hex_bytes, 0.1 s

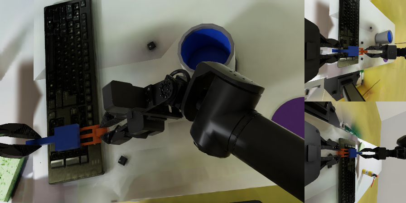R -285 785 189, -80 59 -9, -12 -1 99, 16. L -448 784 172, 62 78 7, 11 0 -99, 15. Camera 849, -21 93 30, 98 22 0

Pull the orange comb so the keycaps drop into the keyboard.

80F7FC80C800800800FFF8067FA800800800800FFF
